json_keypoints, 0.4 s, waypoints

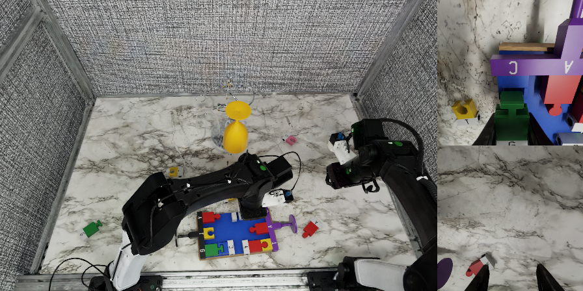R 261 -305 141, 25 5 -97, 17 -98 -1, 49. L 197 -49 73, 2 -4 -100, -99 -11 -2, 30. Camera -92 49 844, 57 -1 -82, -2 -100 0
{"right": {"points": [230.8, -310.7, 257.2, 254.5, -270.4, 141.4, 266.5, -338.6, 140.9]}, "left": {"points": [194.7, -44.8, 192.4, 172.4, -51.9, 72.2, 221.8, -46.3, 72.9]}}

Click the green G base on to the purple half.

{"right": {"points": [231.0, -310.7, 257.3, 254.7, -269.9, 141.5, 266.9, -339.1, 140.9]}, "left": {"points": [193.4, -44.4, 192.5, 184.9, -48.7, 72.5, 204.8, -46.5, 72.7]}}
